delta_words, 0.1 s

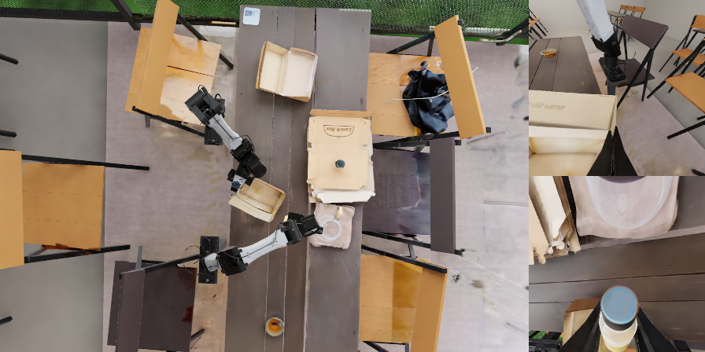R 139 1866 -134, 12 99 11, -18 13 -97, 37. L -121 1848 -14, -39 40 -83, -91 -1 42, 1. Camera 1987, 0 100 3, 100 0 0

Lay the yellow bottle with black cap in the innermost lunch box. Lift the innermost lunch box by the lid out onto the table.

R right 0 close 12 L right 3 up 2 near 2 ccw 1 close 1
